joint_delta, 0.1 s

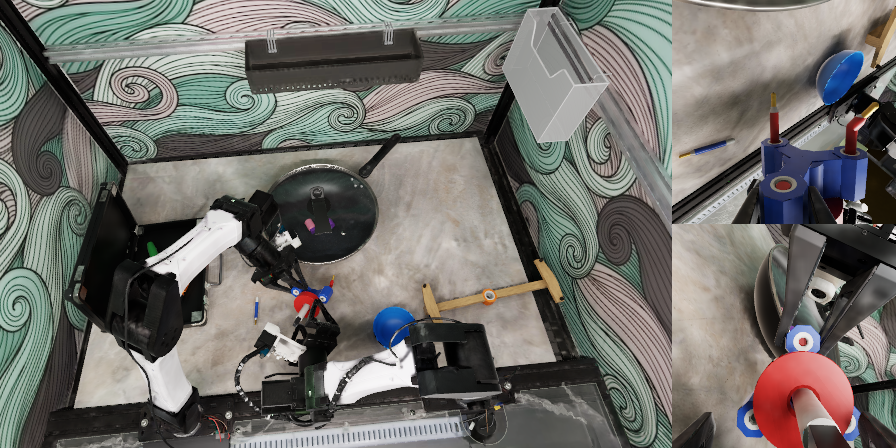R joints 90 106 60 -33 72 19, 162 24 132, 96 5 -27, 26 -50 83, 85. L joints -29 108 84 -72 44 -18, 230 44 138, -41 -56 -72, 1 -79 62, 26. Camera -116 -31 968, 52 -2 -86, -9 -100 -3

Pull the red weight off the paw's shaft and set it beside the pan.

R479479480592498434501 L500500500500500500474
